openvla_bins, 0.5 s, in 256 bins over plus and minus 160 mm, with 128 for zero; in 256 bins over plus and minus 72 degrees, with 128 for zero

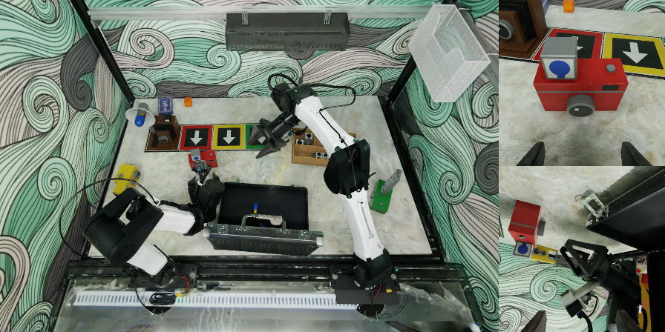R 19 -55 883, -69 60 40, 48 80 -35, 51. L -156 42 948, -16 -54 82, 98 -16 9, 57. Camera 888, -2 -52 -85

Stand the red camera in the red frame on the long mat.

128 128 128 128 128 128 145 126 114 146 129 130 128 163
